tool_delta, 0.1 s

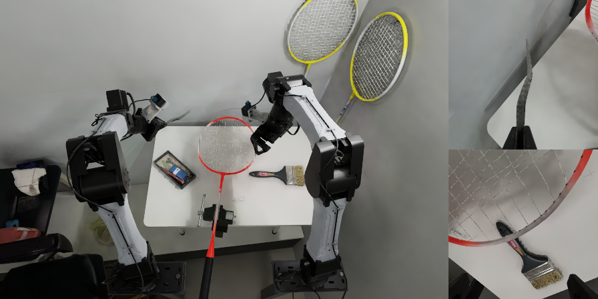R 156 723 479, -12 99 -4, 64 11 76, 94. L -198 763 579, 55 65 53, 65 6 -76, 8. Camera 859, 2 85 53, 100 -3 0

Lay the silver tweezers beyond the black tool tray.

R461515512493498467501 L485516526461502526495
